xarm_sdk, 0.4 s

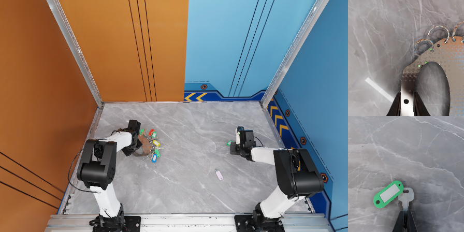R 379 -293 19, 60 -4 -80, -6 -100 0, 6. L 368 300 19, 27 21 -94, 67 -75 3, 19. Camera -129 53 896, 65 0 -76, -1 -100 -1
right.set_servo_cartesian([378.8, -293.4, 18.9, 180.0, -36.8, -3.6])
right.set_gripper_position(57)
left.set_servo_cartesian([368.5, 299.9, 18.9, 178.3, -20.1, 42.3])
left.set_gripper_position(172)

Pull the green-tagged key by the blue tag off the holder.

right.set_servo_cartesian([371.9, -293.2, 11.9, 180.0, -34.8, -3.5])
right.set_gripper_position(287)
left.set_servo_cartesian([360.0, 302.0, 12.8, 180.5, -19.2, 41.6])
left.set_gripper_position(381)
